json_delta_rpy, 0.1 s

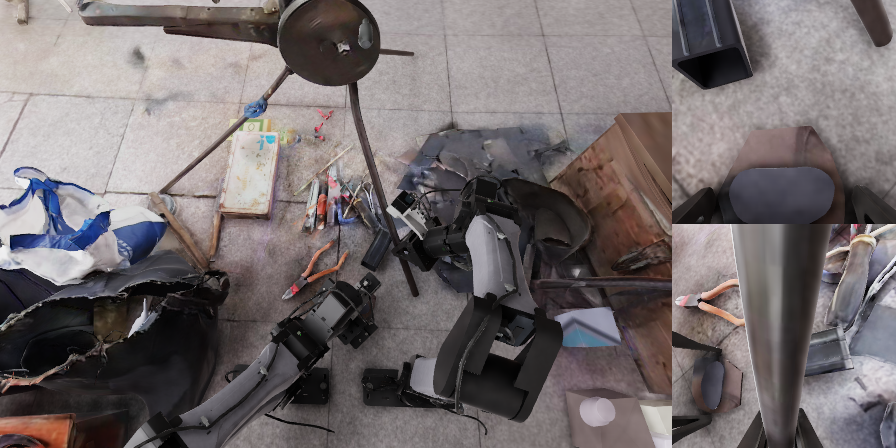R 271 -104 97, 12 59 -79, 74 -59 -32, 17. L 165 -16 15, 43 -43 -80, -71 -71 0, 92. Camera 19 24 823, 39 1 -92, 3 -100 0

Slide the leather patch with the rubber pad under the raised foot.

{"right": {"grip": 0.00}, "left": {"position": {"x": -0.9, "y": 0.6, "z": -2.5}, "rotation": {"roll": -0.1, "pitch": -0.2, "yaw": 0.3}}}
